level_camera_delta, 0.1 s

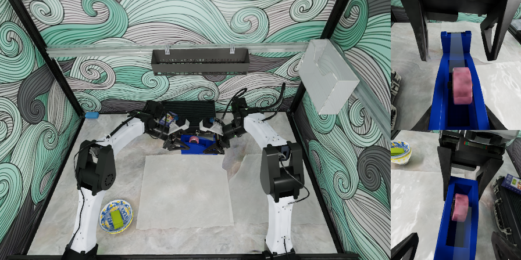R 31 721 551, -82 57 2, -3 -8 100, 92. L -46 743 561, 88 46 -12, -11 -5 -99, 52. Camera 896, -1 76 65, 100 1 0

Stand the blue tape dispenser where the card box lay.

R563512497496505483501 L454464503510493489460
